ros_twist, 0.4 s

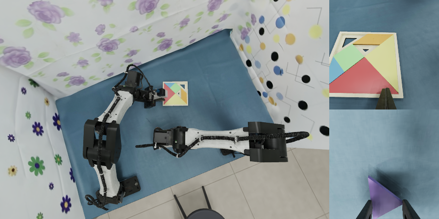R 124 -30 29, 0 -1 -100, 100 -4 0, 40. L 332 -36 30, -29 -76 -58, -94 35 2, 0. Camera 141 25 807, 18 -7 -98, -36 -93 0

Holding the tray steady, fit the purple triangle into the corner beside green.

right_twist: {linear: {x: 0.050, y: -0.115, z: 0.022}, angular: {x: -0.01, y: -0.01, z: -0.34}}
right_gripper: {position: 0.036}
left_twist: {linear: {x: 0.001, y: -0.001, z: -0.003}, angular: {x: 0.00, y: 0.00, z: 0.00}}
left_gripper: {position: 0.000}
